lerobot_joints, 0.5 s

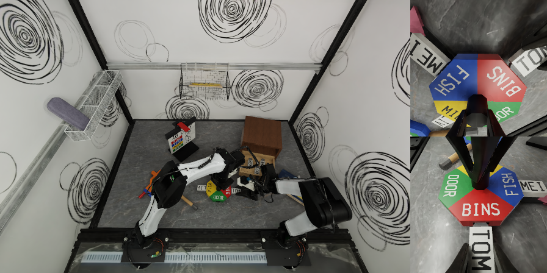R joints 10 88 26 -5 -56 -62, 214 -124 35, 7 85 -53, 100 -9 -2, 27. L joints -57 121 101 -71 0 -6, 225 -27 74, -1 2 -100, -76 -65 0, 26. Camera -137 52 894, 64 -1 -77, 0 -100 1
{"right_j1.pos": 10.2, "right_j2.pos": 88.3, "right_j3.pos": 25.7, "right_j4.pos": -5.2, "right_j5.pos": -55.8, "right_j6.pos": -62.0, "right_grip.pos": 28, "left_j1.pos": -57.0, "left_j2.pos": 120.8, "left_j3.pos": 100.7, "left_j4.pos": -71.5, "left_j5.pos": -0.2, "left_j6.pos": -6.5, "left_grip.pos": 28}

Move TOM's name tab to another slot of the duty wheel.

{"right_j1.pos": 14.6, "right_j2.pos": 88.1, "right_j3.pos": 26.2, "right_j4.pos": -1.2, "right_j5.pos": -53.0, "right_j6.pos": -56.3, "right_grip.pos": 21, "left_j1.pos": -57.1, "left_j2.pos": 121.1, "left_j3.pos": 101.3, "left_j4.pos": -70.6, "left_j5.pos": 0.2, "left_j6.pos": -6.7, "left_grip.pos": 21}
